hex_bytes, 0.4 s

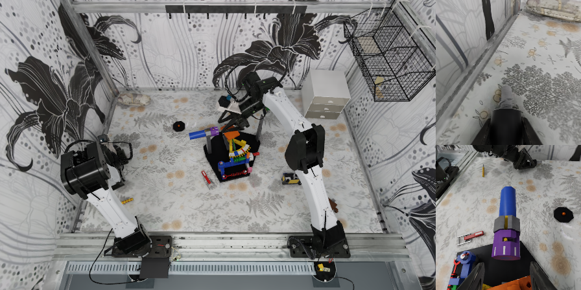R 16 732 530, -79 55 -26, -24 10 96, 49. L -452 890 509, -29 50 82, 94 -2 34, 27. Camera 903, -1 86 52, 100 1 0

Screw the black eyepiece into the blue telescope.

89175C7417B772274373491883875B7DE7CD824FFF
